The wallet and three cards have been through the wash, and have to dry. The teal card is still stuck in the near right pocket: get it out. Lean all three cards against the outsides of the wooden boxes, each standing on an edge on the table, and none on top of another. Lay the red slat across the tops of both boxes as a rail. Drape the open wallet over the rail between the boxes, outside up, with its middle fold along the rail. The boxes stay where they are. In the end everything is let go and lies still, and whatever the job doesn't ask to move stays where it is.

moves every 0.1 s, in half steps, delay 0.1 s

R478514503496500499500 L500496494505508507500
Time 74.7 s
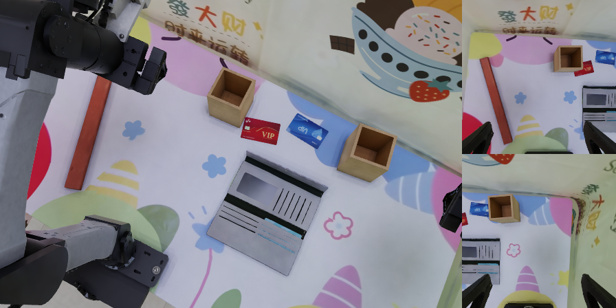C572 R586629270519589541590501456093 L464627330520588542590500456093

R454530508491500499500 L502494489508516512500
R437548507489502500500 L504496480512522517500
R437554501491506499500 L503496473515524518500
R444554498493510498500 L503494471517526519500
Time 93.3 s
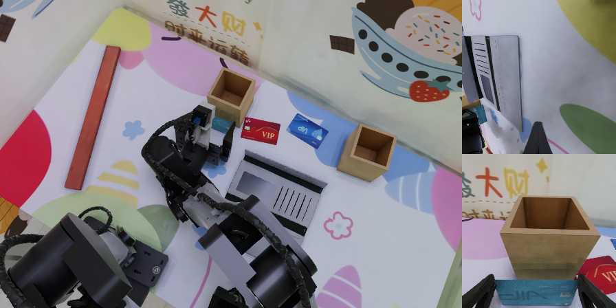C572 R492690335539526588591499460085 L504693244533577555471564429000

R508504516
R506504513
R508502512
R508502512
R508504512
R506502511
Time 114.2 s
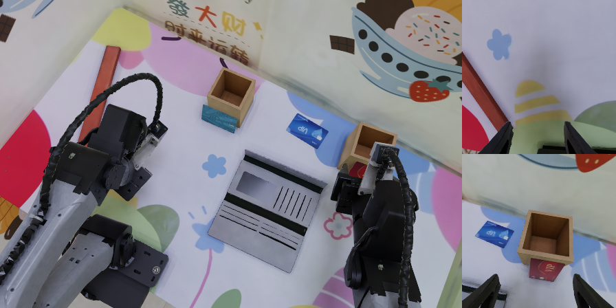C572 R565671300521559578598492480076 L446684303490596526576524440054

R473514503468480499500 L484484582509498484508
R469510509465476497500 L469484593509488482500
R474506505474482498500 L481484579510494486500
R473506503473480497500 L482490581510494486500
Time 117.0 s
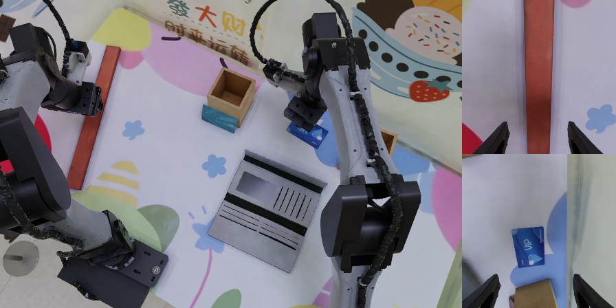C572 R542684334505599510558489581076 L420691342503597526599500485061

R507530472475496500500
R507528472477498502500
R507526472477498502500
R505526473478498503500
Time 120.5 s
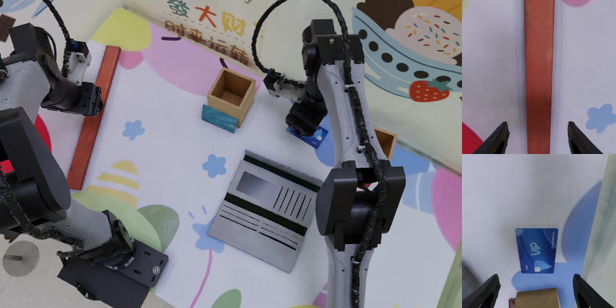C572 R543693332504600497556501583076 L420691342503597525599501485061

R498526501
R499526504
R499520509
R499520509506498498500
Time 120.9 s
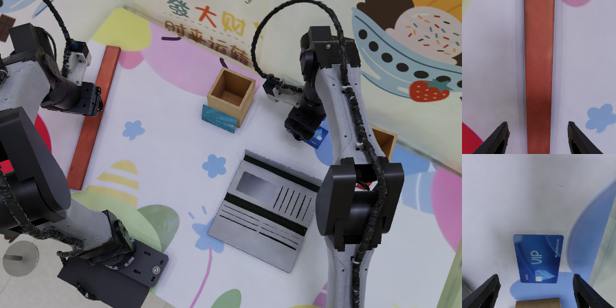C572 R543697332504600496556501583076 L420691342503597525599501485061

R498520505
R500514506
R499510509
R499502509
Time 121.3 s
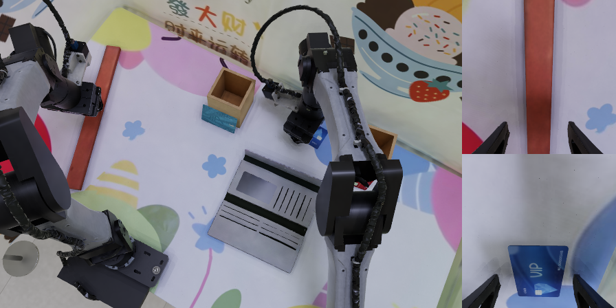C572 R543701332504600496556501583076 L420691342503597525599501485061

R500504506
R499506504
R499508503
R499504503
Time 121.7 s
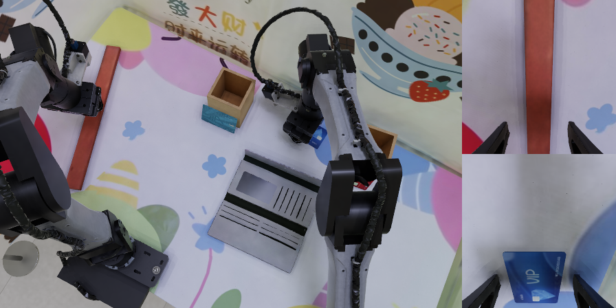C572 R543702332504600498556500583076 L420691342503597525599501485061

R500504500
R500504500
R499504498
R499504498
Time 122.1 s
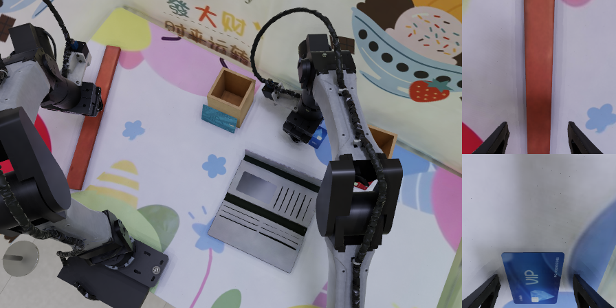C572 R543702333504600498556499583076 L420691342503597525599501485061

R499504498
R499504498
R499504498
R499504498
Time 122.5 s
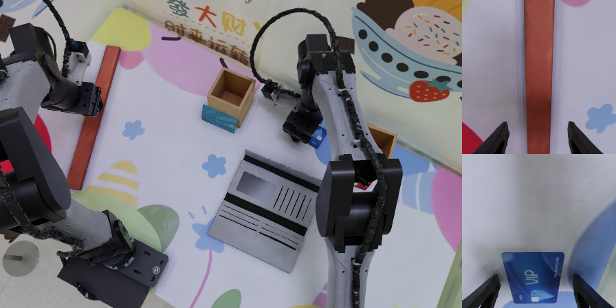C572 R543702333505600499556499583076 L420691342503597525599501485061

R499504498
R499504498
R499504498
R499504498
R499504498
R499504498
R500504500
R499504498
R499504498
R499504498
R499504498
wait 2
R500504500
R500504500498500501469
R500504500498500501469
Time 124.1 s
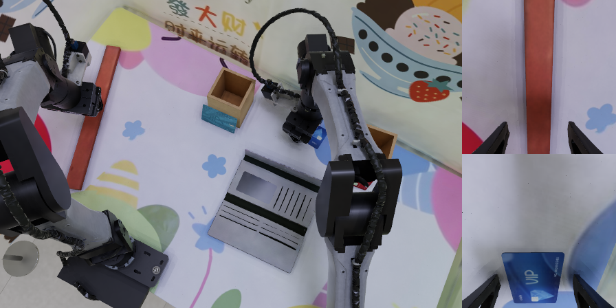C572 R543702332505600498555499583058 L420691342503597525599501485061

R500504500498502501482
R502504499498502501494
R503504501498502501494
R503504501498502501494
R502490499498502501504
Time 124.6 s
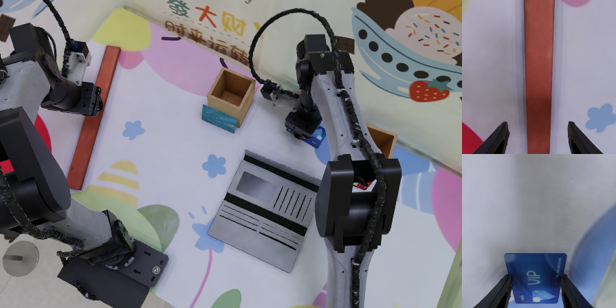C572 R543702333505600498555499583052 L420691342503597525599501485061

R502476499
R502452499
R502430499
R497438497506500511500
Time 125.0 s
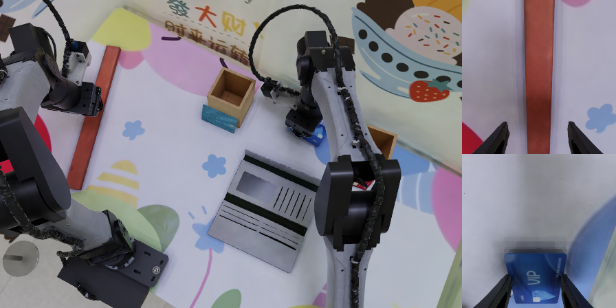C572 R543696334504600499555498583052 L420691342503597525599501485061

R493458492507498521500
R483470489511496532500
R479452507525496542500
R471430525538496548500
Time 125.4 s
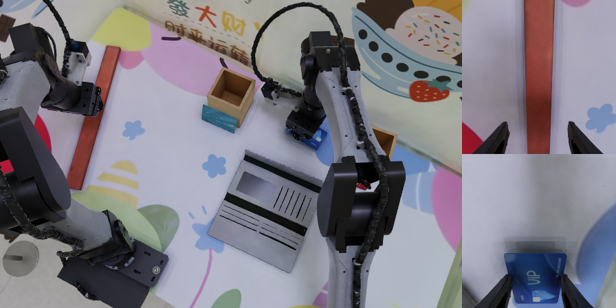C572 R541699329491600496555508583052 L420691342503597525599501485061

R462420537546494552500
R452424540546492554500
R447432537544490554500
R447436536544490554500
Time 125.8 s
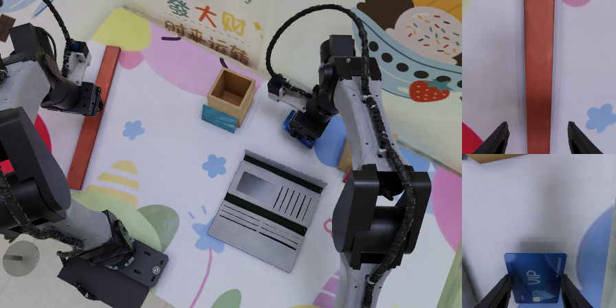C572 R536695331468594509552509585052 L420691342503597525599501485061

R447434536544490554500
R447428537548492553500
R446422540550492552500
R447420537550492552500
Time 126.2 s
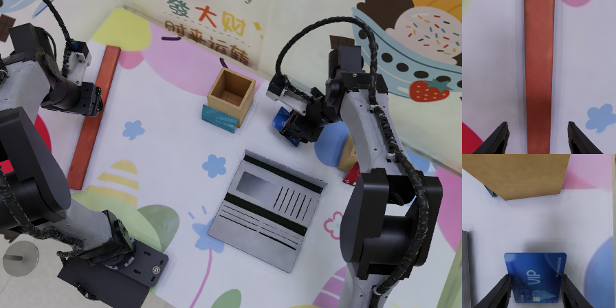C572 R529694332447583520547509588052 L420691342503597525599501485061

R448420539551494554500
R454420537549494555500
R457420534549496555500
R461422533547496556500
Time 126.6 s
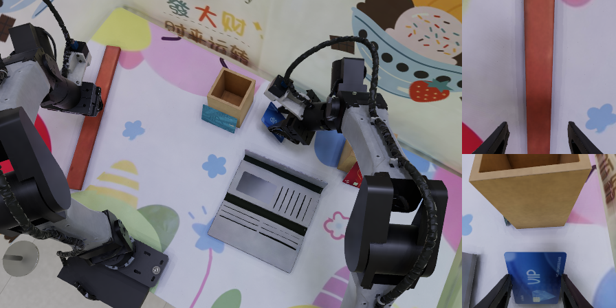C572 R523692334430564530544507589052 L420691342503597525599501485061

R463422528547496556500
R467424526547496556500
R469426521544496554500
R472440523537498540500
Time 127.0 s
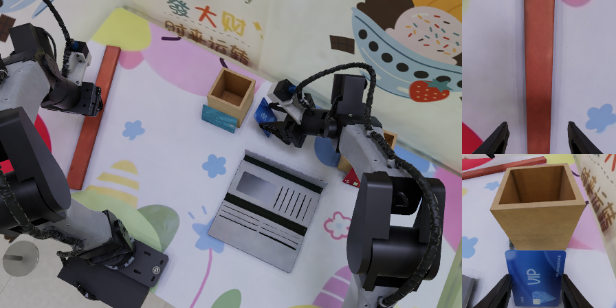C572 R518690336417541538544505590053 L420691342503597525599501485061

R475452526530496526500
R481462524524496515500
R484482516516496509500
R482492508509496507500
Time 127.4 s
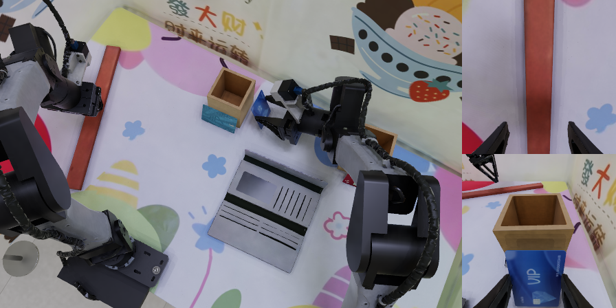C572 R516688339415533541544500590053 L420691342503597525599501485061

R483496506508496506500
R485490505508496506500
R487490506508498506500
R489492506508498506500
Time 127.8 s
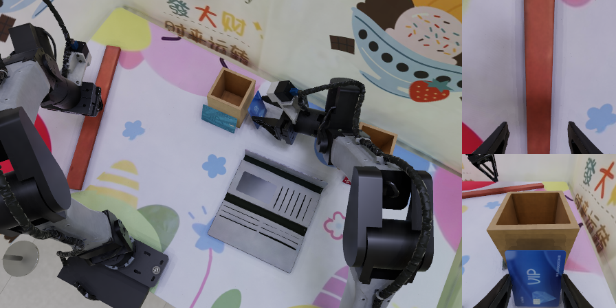C572 R515689339415532541544500590053 L420691342503597525599501485061

R489492506508498504500
R491496503506498504500
R491496503506498504500
R492494503506498504500
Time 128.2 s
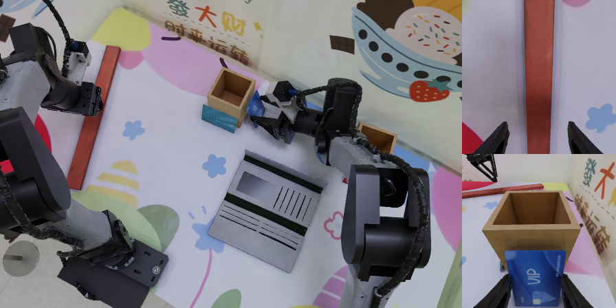C572 R514690340414531541543500590053 L420691342503597525599501485061

R492494501505498502500
R494494500
R494494500
R494494500
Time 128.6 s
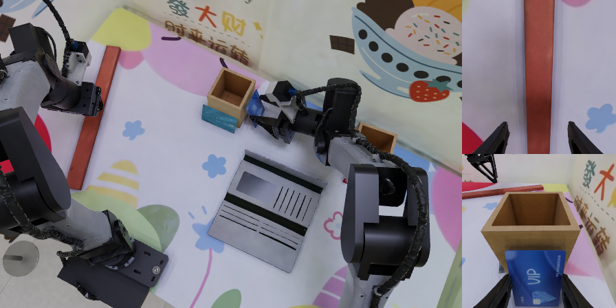C572 R514690340414530541543499590053 L420691342503597525599501485061

R494494500
R496494499
R497496499
hold
hold
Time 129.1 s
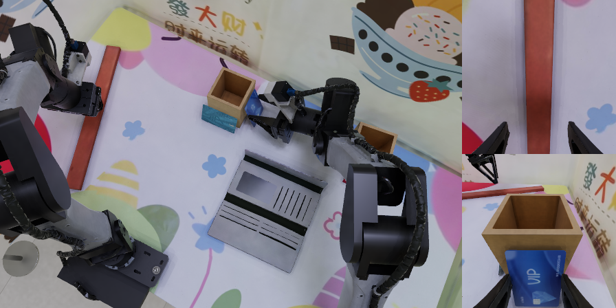C572 R513690340414530541543498590053 L420691342503597525599501485061

hold
hold
hold
R500498500500500500525 L500516500
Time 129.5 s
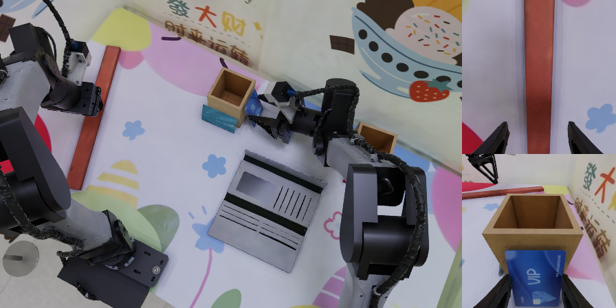C572 R513690340414529541543498590053 L420691342503597525599501485061

R500498500500500500525 L502534499
R507482495500500500517 L502548499
R513466494 L502560495
R518450492 L502560493
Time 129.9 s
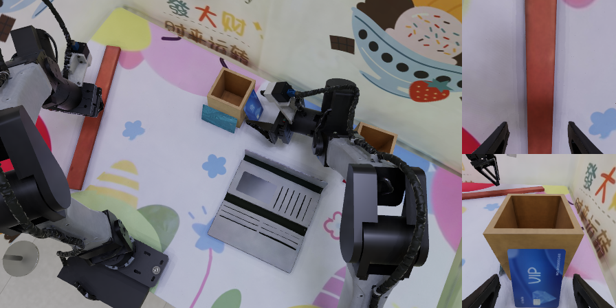C572 R513690339414530540542501591076 L420695342503596526599501485061

R520432491 L501552496
R523420492504508494500 L501544497
R523420492504518488500 L501538497
R533424478498530482500 L502532495
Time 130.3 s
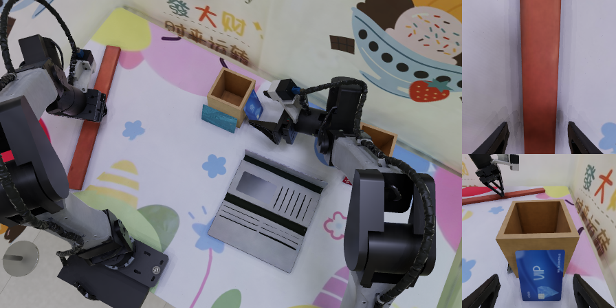C572 R515684337414531542544501590076 L419699342503596527599501485061

R548428468491540475500 L502528493
R562434459489542474500 L503524490497500499461
R571440456490542476500 L504522488495500498461
R575452455488540479500 L506522487495500498479
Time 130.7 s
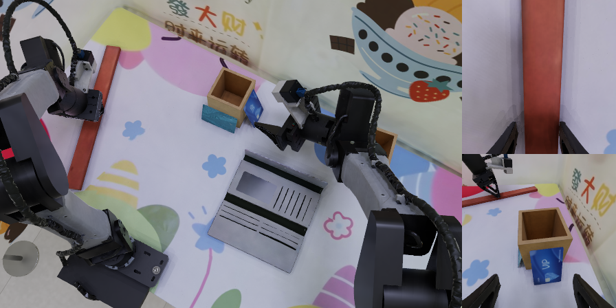C572 R520673330425540553558499582076 L419700343503596528599502485035

R578466450485536480500 L504522488495500498489
R576470446485534482500 L504522488495500498489
R576468439485532482500 L504522486495500498489
R556476453488524485500 L504522488495500498490
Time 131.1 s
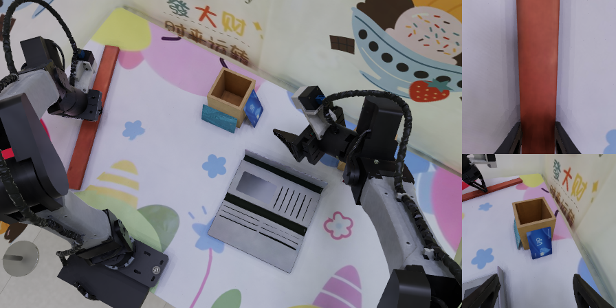C572 R532668321439550561571500570076 L419700343503596528599502485035

R554478454491522486500 L506522487495500498490
R557480446488522485500 L506522487495500498490
R570478433487526486500 L506522487495500498490
R555476451493520486500 L504522488495500498490
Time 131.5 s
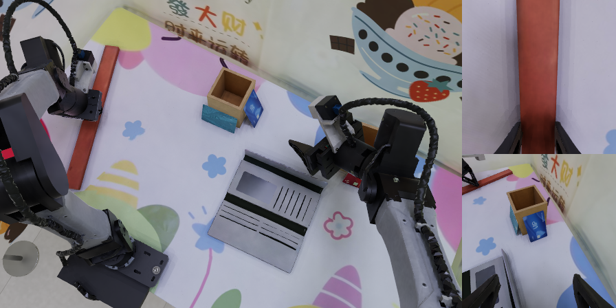C572 R539666315446555564577502563076 L419700343503596528599502485035

R552476448493518486500 L504512488495500498490
R555484440488518485500 L506502487495500498490
R568484428487522486500 L506494487495500498490
R552484444491516486500 L506494487495500498490
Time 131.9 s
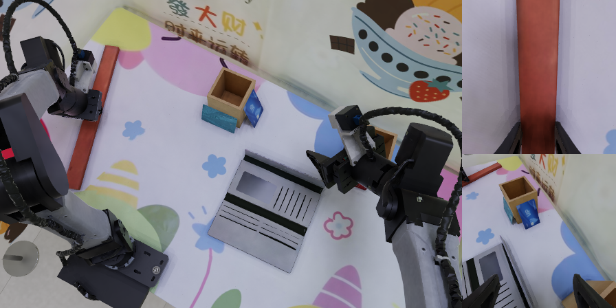C572 R548662306456560567584501554076 L419700343503596528599502485035

R549486440489516487500 L504476488495500498490
R552490435485516486500 L504460488
R565488424485522486500 L505444490
R549484440489516487500 L502452495
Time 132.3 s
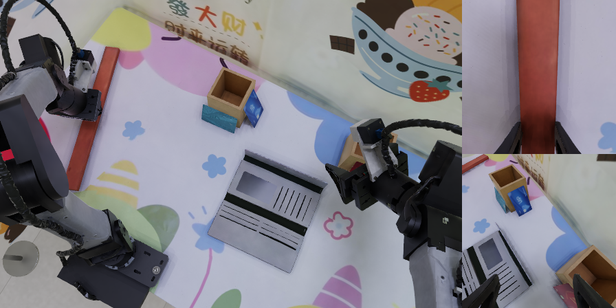C572 R555661299463565566588502547076 L420697342504597525599500485035

R545482442489516487500 L501448497
R550486436485516486500 L502446495
R564482427484522484500 L502436495
R550476444490516484500 L501446497
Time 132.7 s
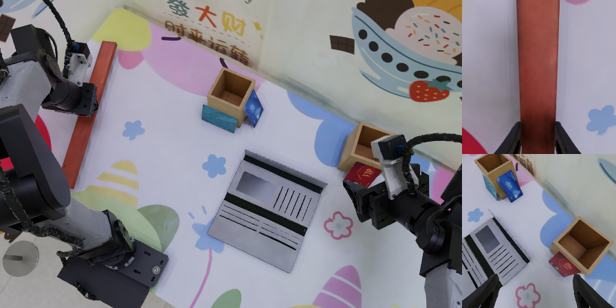C572 R564661289473572564593503536076 L420688342504597525599500485035

R548476443488518485500 L505458496500510500490
R551482440485522486500 L508472493498518501490
R557484438483524487500 L510478492498522501490
R556496436482524485500 L524472496502534499490
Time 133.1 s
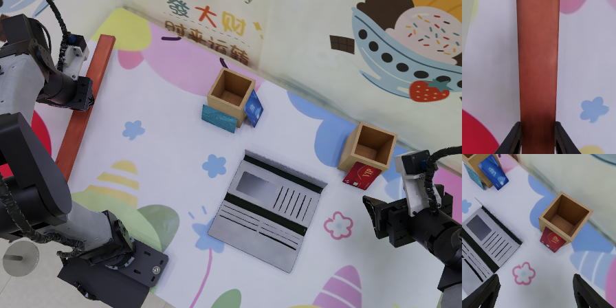C572 R571661282482577561597504524076 L420685341504597524598501478035

R553510435482522485500 L537466496502544499490
R539510448487514488500 L534466499504536499490
R522504465492508490500 L550460497506540498490
R505500477493500492500 L564458495505546496490
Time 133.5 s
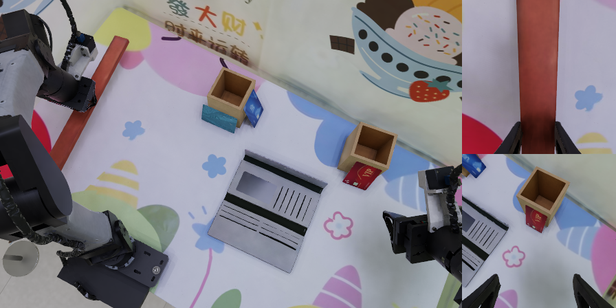C572 R577662276489580559599502516076 L423682341507597522593501464035

R500496483495498493500 L584456492503550497490
R501496485497498492500 L592454491503552497490
R502494487497500492500 L577464490503540497490
R502494489497500492500 L576466488502536495490
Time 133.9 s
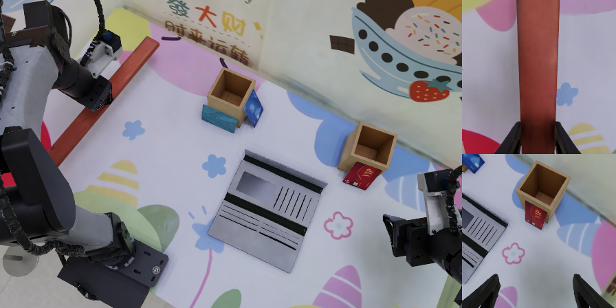C572 R577662275490581557599500516076 L437677340513597520580501440035

R503496490 L578468488502536495490
R502500495 L577468490502534495490
L585466489502534495490
L587466489502534495490
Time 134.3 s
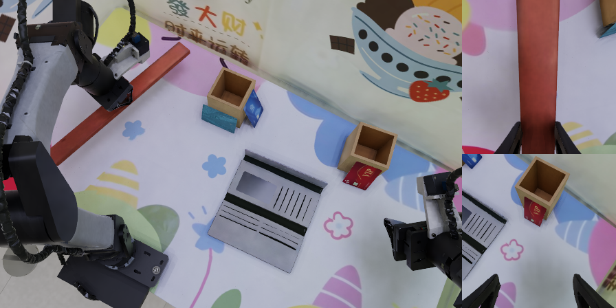C572 R577662274492582556599499516076 L447675339516597517570501429035

R501496502 L581468489502530495490
R501498502 L582470486502530495490
R501496502 L584470486502528495490
R501496504 L580472487501526496490
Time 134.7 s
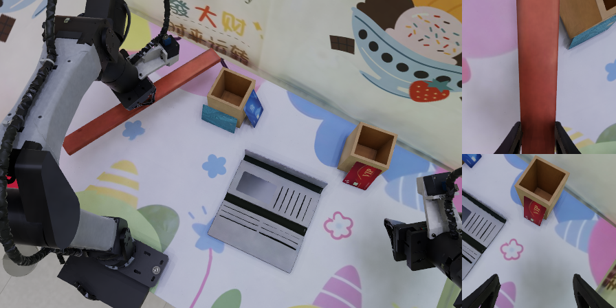C572 R577662274492582556599499516076 L461671337519597514557501418035

R501496502 L583472488501528496490
R501496502 L581476489499526496490
R501496504 L576486488497524497490
R501496502 L580492487495524498490
